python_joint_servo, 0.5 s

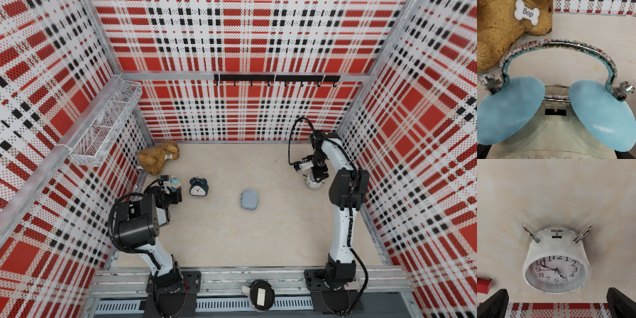R joints -1 134 125 -81 10 -92, 454 -340 86, -1 -17 -99, 100 1 -1, 92. L joints 19 100 26 45 17 9, 394 385 43, 89 -1 -46, -1 -100 0, 80. Camera -123 76 888, 64 -2 -77, -2 -100 2
right.servo_j([-0.024, 2.343, 2.180, -1.413, 0.169, -1.599])
right.gripper.move(0.092)
left.servo_j([0.326, 1.752, 0.462, 0.794, 0.292, 0.155])
left.gripper.move(0.080)

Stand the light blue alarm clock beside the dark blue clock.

left.servo_j([0.317, 1.795, 0.445, 0.912, 0.287, 0.135])
left.gripper.move(0.040)
